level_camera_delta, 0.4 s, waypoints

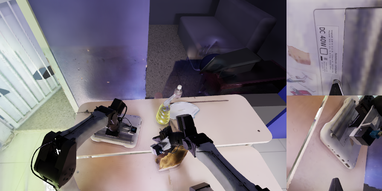R 72 677 343, -74 61 30, -32 -70 64, 0. L -131 749 425, 4 97 24, -19 25 -95, 0. Camera 800, 1 73 68, 100 -2 0

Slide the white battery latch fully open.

R500500500500499500500 L502502498498499499500
